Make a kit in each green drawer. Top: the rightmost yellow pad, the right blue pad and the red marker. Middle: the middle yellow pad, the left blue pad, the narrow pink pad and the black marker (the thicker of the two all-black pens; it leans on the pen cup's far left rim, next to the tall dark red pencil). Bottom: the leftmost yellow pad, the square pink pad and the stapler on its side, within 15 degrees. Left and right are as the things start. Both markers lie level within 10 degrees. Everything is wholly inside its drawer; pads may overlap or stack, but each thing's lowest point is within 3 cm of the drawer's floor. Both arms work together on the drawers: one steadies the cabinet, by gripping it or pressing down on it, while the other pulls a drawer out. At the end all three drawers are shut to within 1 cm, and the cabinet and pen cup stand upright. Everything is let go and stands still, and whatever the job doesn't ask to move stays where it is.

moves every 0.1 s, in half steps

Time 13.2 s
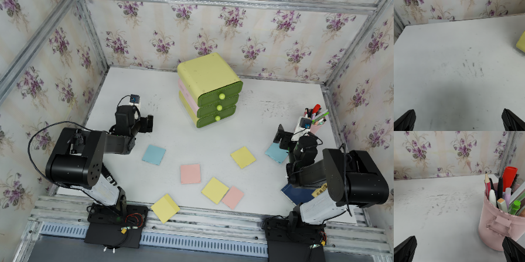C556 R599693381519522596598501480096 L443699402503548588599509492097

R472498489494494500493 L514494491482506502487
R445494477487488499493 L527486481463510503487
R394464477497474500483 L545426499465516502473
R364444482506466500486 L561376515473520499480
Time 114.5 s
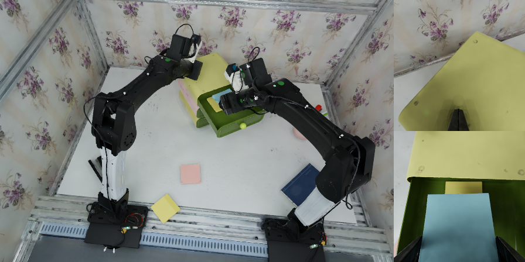C556 R532662389466576555587504549078 L502661432536560571589500454000

R484554577514514500490 L500526492490500504500
R490560562511512497490 L500526492490500504500
R495562551507510496490 L500526492490500504500
R499550538507510496490 L500526492490500504500
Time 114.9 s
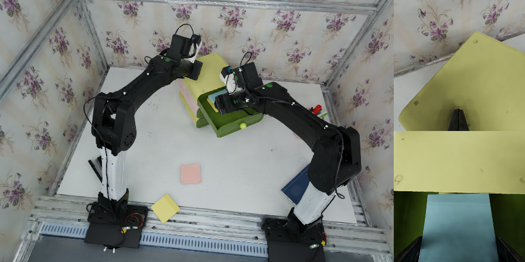C556 R529671395466576556588503548078 L502661432536560571589500454000

R502536533507510496490 L500526492490500504500
R505524527507510496515 L500526492490500504500
R506518525507510496515 L500526492490500504500
R507518521507510496514 L500526492490500504500
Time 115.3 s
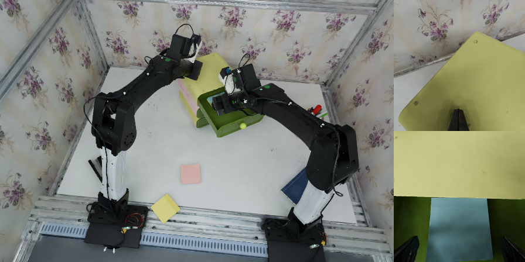C556 R529672396466575557588503548091 L502661432536560571589500454000

R509518520506510494500 L500526492490500504500
R510520518504510493500 L500526492490500504500
R510522515504510493500 L500526492490500504500
R509520514503508494500 L500526492490500504500
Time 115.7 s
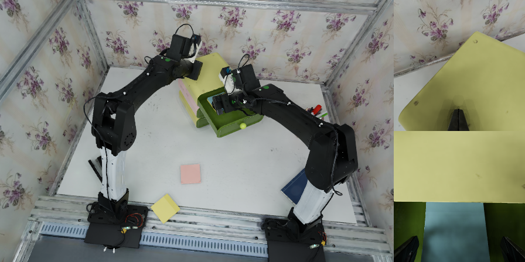C556 R529673398469575559589501546091 L502661432536560571589500454000

R506514508501504496500 L500526492490500504500
R500504506 L500526492490500504500
L500526492490500504500
L500526492490500504500
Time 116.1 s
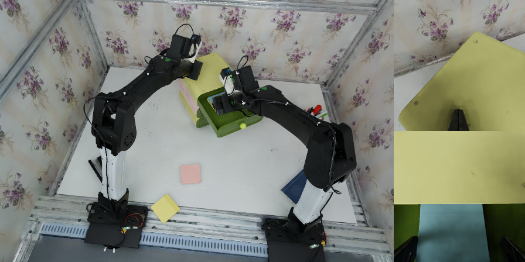C556 R530675399471575560590500544092 L502661432536560571589500454000

L500526492490500504500
L500526492490500504500
L500526492490500504500
L500526492490500504500
L500526492490500504500
L500526492490500504500
L500526492490500504500
L500526492490500504500
R514480469491500497500 L500526492490500504500
R527460440484498493500 L500526492490500504500
R533402423493492496500 L500526492490500504500
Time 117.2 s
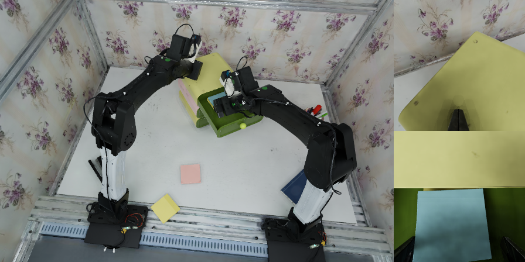C556 R532675395473579555590500544092 L502661432536560571589500454000

R533338420507484504500 L500526492492500503500
R577342447516486510487 L500526492490500504500
R625386471513488507487 L500526492490500504500
R667460495504494501480 L500526492490500504500
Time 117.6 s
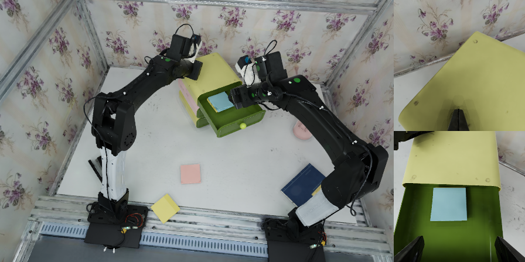C556 R545653390467572561588500547076 L502661432536560571589500454000

R675510506497492497486 L500526492490500504500
R658536501496486496480 L500526492490500504500
R651534499497484497487 L500526492490500504500
R644536501501484499481 L500526492490500504500
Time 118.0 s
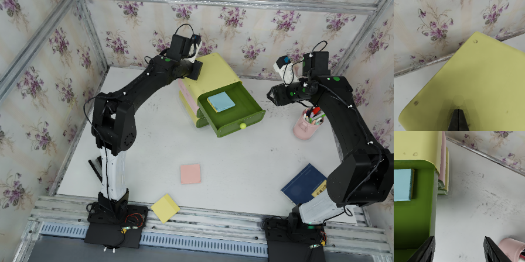C556 R576657394471574561590499543051 L502661432536560571589500454000

R643542505501484499487 L500526492490500504500
R642560506499484501483 L500526492492500503500
R642564506499484501490 L500526492490500504500
R642558506499486501494 L500526492490500504500
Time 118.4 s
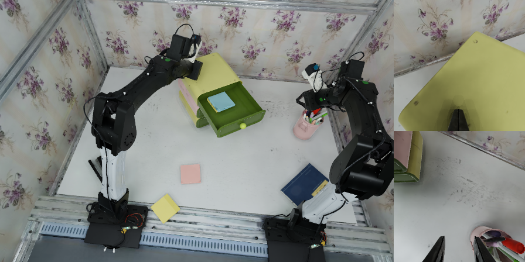C556 R604668396472576558591501542031 L502661432536560571589500454000

R639546509501490501500 L500526492490500504500
R619526512506492503500 L500526492490500504500
R601518508506494503500 L500526492490500504500
R551504502504492504500 L500526492490500504500
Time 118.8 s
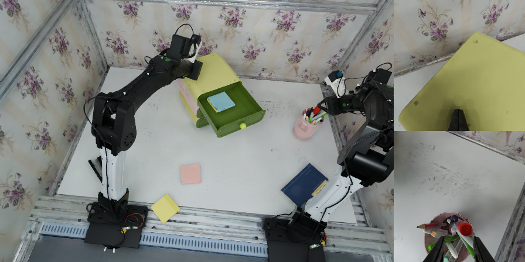C556 R627676398474576559592501540031 L502661432536560571589500454000

R516492498504492504500 L500526492490500504500
R489486495503490506500 L500526492490500504500
R486484495503492506500 L500526492490500504500
R487486496501494504500 L500526492490500504500
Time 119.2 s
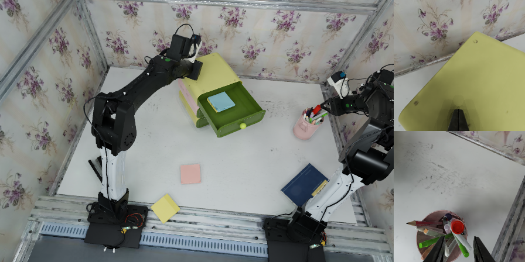C556 R628676398472576559591501542031 L502661432536560571589500454000

R490486496501496504500 L500526492492500503500
R493488496 L500526492490500504500
R494492497 L500526492490500504500
R497496497 L500526492490500504500
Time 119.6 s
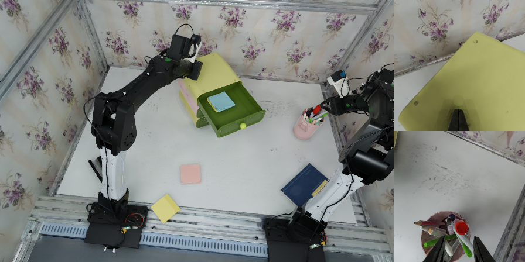C556 R627675398470575559590502543031 L502661432536560571589500454000

R499496499 L500526492490500504500
R501496499 L500526492490500504500
R501496499 L500526492490500504500
R503496500 L500526492490500504500
R503496500 L500526492490500504500
R501496499 L500526492490500504500
R501496499 L500526492490500504500
L500526492490500504500
L500526492490500504500
L500526492490500504500
R503512511504500499500 L500526492490500504500
R507530524507500498500 L500526492490500504500
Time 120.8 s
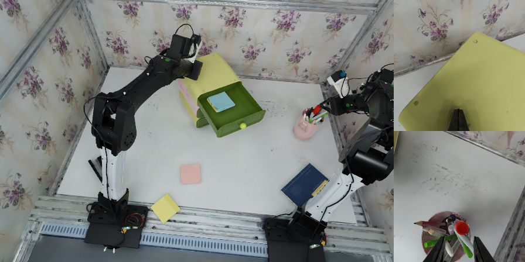C556 R627675398470575559590501544031 L502661432536560571589500454000

R503544525506500500500 L500526492490500504500
R495558523 L500526492490500504500
R490558519 L500526492492500503500
R487558516496500504500 L500526492490500504500
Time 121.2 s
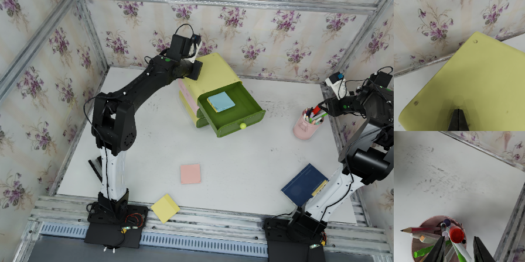C556 R627679400471573562590498544031 L502661432536560571589500454000

R490554513494500506500 L500526492490500504500
R492556509493500507500 L500526492490500504500
R493552504492500506500 L500526492490500504500
R493548502492500506500 L500526492490500504500
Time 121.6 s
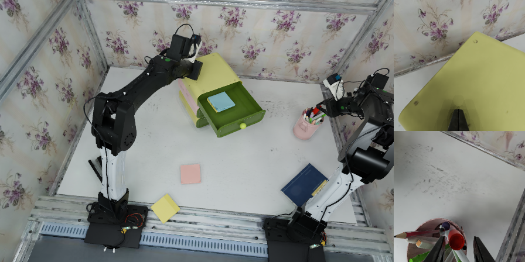C556 R627681401471573562590498544031 L502661432536560571589500454000

R493542502492500506500 L500526492490500504500
R493540502492500506500 L500526492490500504500
R493540502492500506500 L500526492490500504500
R493540502492500506500 L500526492490500504500
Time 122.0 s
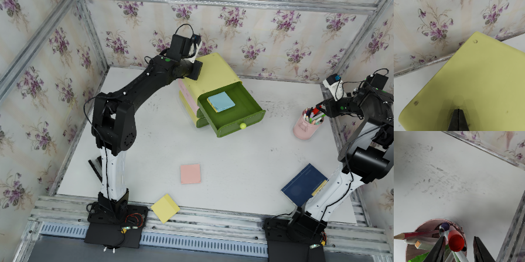C556 R627682402471573562590499544031 L502661432536560571589500454000

R493536502493500507500 L500526492490500504500
R494522500496502504500 L500526492490500504500
R499506501 L500526492490500504500
L500526492490500504500
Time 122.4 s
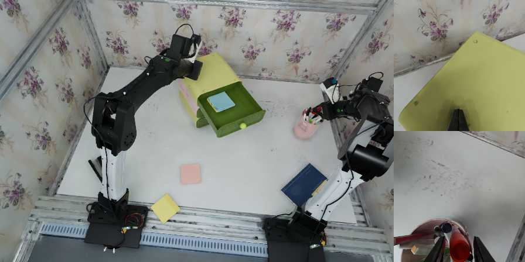C556 R626687401469574559590503544031 L502661432536560571589500454000

R501494501 L500526492490500504500
R500494500 L500526492490500504500
R500494500 L500526492490500504500
R500496500 L500526492490500504500
R499496499 L500526492490500504500
R499496499 L500526492492500503500
R499496499 L500526492490500504500
R500496500 L500526492490500504500
R500494500 L500526492490500504500
R500494500 L500526492490500504500
R500494500501500499495 L500526492490500504500
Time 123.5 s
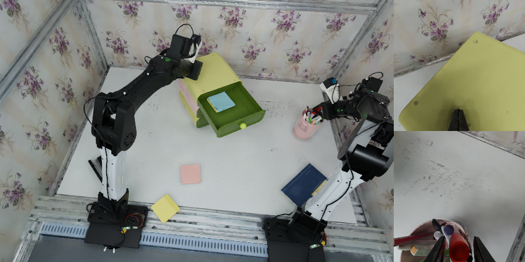C556 R626687402469574560590503543030 L502661432536560571589500454000

R500494500501500499495 L500526492490500504500
R500494500501500499494 L500526492490500504500
R501494499501500499494 L500526492490500504500
R501496499500500500494 L500526492490500504500
